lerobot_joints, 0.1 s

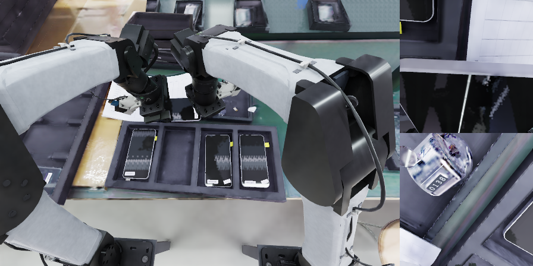R joints 35 122 104 -64 4 92, 374 14 90, 15 1 -99, -84 -53 -13, 7. L joints -10 103 77 -49 13 -109, 377 126 100, 21 -27 -94, 97 16 17, 76. Camera 50 2 551, 48 4 -88, 4 -100 -3
{"right_j1.pos": 34.7, "right_j2.pos": 122.3, "right_j3.pos": 104.1, "right_j4.pos": -64.1, "right_j5.pos": 4.2, "right_j6.pos": 92.4, "right_grip.pos": 8, "left_j1.pos": -9.6, "left_j2.pos": 103.2, "left_j3.pos": 77.0, "left_j4.pos": -48.7, "left_j5.pos": 13.2, "left_j6.pos": -109.1, "left_grip.pos": 83}

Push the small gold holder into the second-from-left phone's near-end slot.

{"right_j1.pos": 34.7, "right_j2.pos": 122.2, "right_j3.pos": 104.0, "right_j4.pos": -61.4, "right_j5.pos": 3.3, "right_j6.pos": 92.5, "right_grip.pos": 0, "left_j1.pos": -9.7, "left_j2.pos": 103.0, "left_j3.pos": 76.7, "left_j4.pos": -48.5, "left_j5.pos": 13.0, "left_j6.pos": -109.4, "left_grip.pos": 65}
